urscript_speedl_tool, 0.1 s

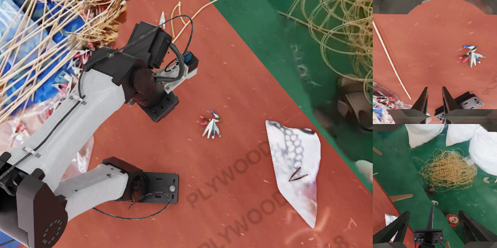R 366 518 257, 3 86 51, 100 0 -6, 92. L -233 766 194, 0 100 2, 65 1 -76, 28. Camera 844, -23 96 18, 97 23 0

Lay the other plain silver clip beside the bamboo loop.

speedl(in_tool([0.000, 0.000, 0.000, 0.00, 0.00, 0.00]), a=5) # right
rq_move(0) # right
speedl(in_tool([0.025, 0.219, 0.040, 0.00, -0.10, 0.32]), a=5) # left
rq_move(176) # left
